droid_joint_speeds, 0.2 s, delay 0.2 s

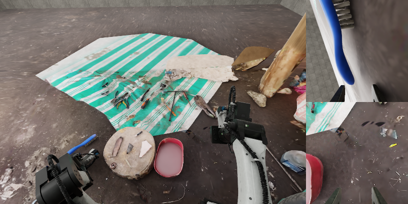R joints -21 70 75 -68 -6 -11, 264 -282 234, 46 -6 -89, -14 -99 -1, 40. L joints 37 106 22 56 -1 96, 312 438 26, 70 54 -47, -44 -20 -88, 35. Camera -41 4 813, 68 -3 -73, -7 -100 -3

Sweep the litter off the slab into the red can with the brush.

[0.00, 0.00, 0.00, 0.00, 0.00, 0.00, 0.58, 0.25, -0.04, 0.86, -1.75, 0.65, 0.04, 0.62]
